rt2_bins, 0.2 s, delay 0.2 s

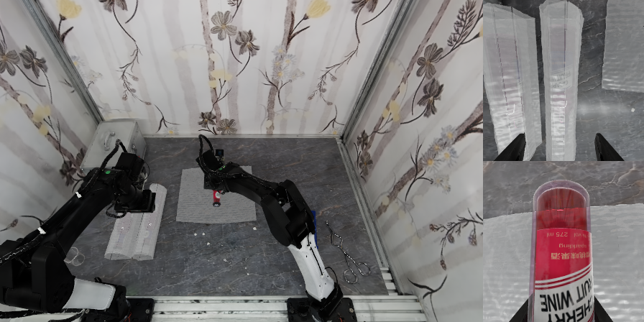R 436 30 69, 53 13 -84, 4 -99 -12, 49. L 284 268 134, 21 0 -98, 1 -100 0, 68. Camera -125 -56 883, 63 -1 -77, 0 -100 1

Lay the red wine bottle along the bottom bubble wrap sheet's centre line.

0 128 128 120 128 128 128 159 128 128 128 128 128 128 75
